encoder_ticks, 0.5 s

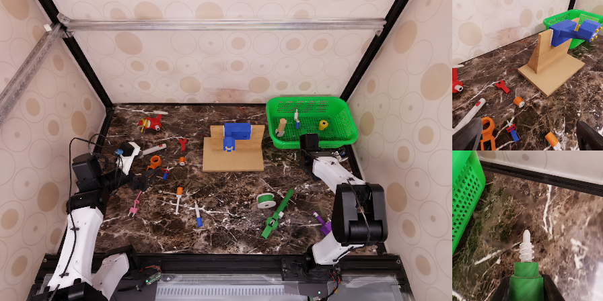R joints 7 95 57 -30 35 68, 353 -394 74, 30 -57 -76, -94 -32 -13, 27. L joints 14 55 40 -20 51 28, 295 246 222, 70 -62 -36, -66 -75 1, 90. Camera -89 -15 912, 53 0 -85, 0 -100 0
2129,3130,2691,1712,2450,2818,27,2205,2679,2499,1822,2624,2368,90

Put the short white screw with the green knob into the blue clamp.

2209,3007,2615,1784,2340,2755,0,2205,2679,2499,1822,2624,2368,89
